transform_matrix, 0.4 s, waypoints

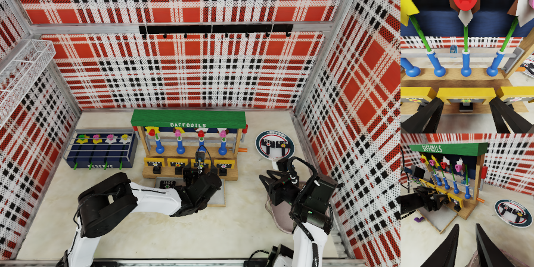R 255 -286 190, 79 51 -34, 53 -85 -2, 30. L 350 -69 108, 95 -5 -32, -5 -100 1, 77. Camera -130 -72 877, 64 1 -77, 0 -100 -1
right matrix: 0.295 0.532 0.793 0.255 0.167 -0.846 0.505 -0.286 0.941 -0.016 -0.339 0.190; gripper: 0.030
left matrix: 0.322 -0.049 0.945 0.350 -0.009 -0.999 -0.049 -0.069 0.947 0.007 -0.322 0.108; gripper: 0.077

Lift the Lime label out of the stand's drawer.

right matrix: 0.289 0.534 0.795 0.255 0.164 -0.845 0.508 -0.286 0.943 -0.017 -0.332 0.190
left matrix: 0.331 -0.042 0.943 0.350 -0.007 -0.999 -0.041 -0.068 0.944 0.007 -0.331 0.105; gripper: 0.093
